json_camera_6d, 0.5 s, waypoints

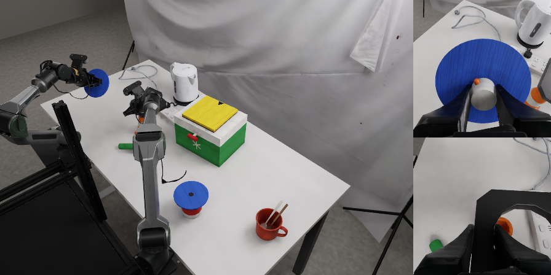R -297 -126 1412, -43 11 89, 76 -49 43, 26. L -478 -234 1391, 27 3 96, 95 16 -27, 30. Camera 1037, 0 -74 -68
{"right": {"position": [-0.297, -0.126, 1.412], "rotation": [-0.489, -0.863, -0.129, 0.756, -0.493, 0.429], "gripper": 0.026}, "left": {"position": [-0.478, -0.234, 1.391], "rotation": [0.162, -0.987, -0.012, 0.949, 0.159, -0.273], "gripper": 0.030}}

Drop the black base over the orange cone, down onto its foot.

{"right": {"position": [-0.327, -0.094, 1.443], "rotation": [-0.458, -0.873, -0.167, 0.728, -0.477, 0.492], "gripper": 0.011}, "left": {"position": [-0.478, -0.234, 1.391], "rotation": [0.163, -0.987, -0.011, 0.949, 0.159, -0.273], "gripper": 0.018}}
